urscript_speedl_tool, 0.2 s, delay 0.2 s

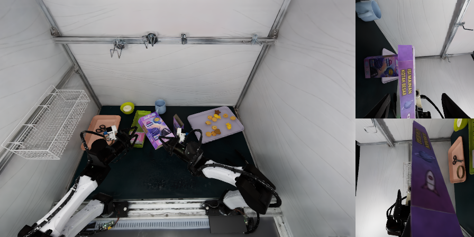R -75 646 395, -85 -9 52, -10 99 1, 2. L -205 626 415, 57 7 82, 15 -99 -2, 70. Camera 927, 1 78 63, 100 -1 0

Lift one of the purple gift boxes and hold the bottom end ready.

speedl(in_tool([0.001, 0.000, 0.001, -0.01, 0.00, 0.00]), a=5) # right
rq_move(255) # right
speedl(in_tool([0.000, 0.000, 0.000, 0.00, 0.00, 0.00]), a=5) # left
rq_move(63) # left
